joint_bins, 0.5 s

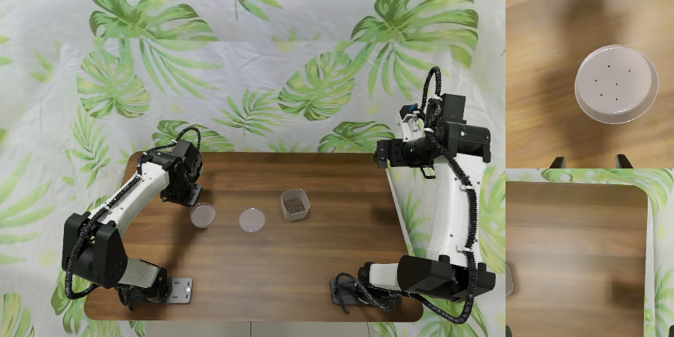R joints -12 78 98 -83 -7 -12, 282 -351 307, 47 2 -88, 3 -100 -1, 94. L joints -19 83 64 -66 0 -1, 243 228 118, 8 -2 -100, -30 -95 -1, 30. Camera -143 8 919, 54 2 -84, 1 -100 -2

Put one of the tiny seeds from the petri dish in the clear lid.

128 128 128 128 128 128 255 122 152 123 141 133 133 45
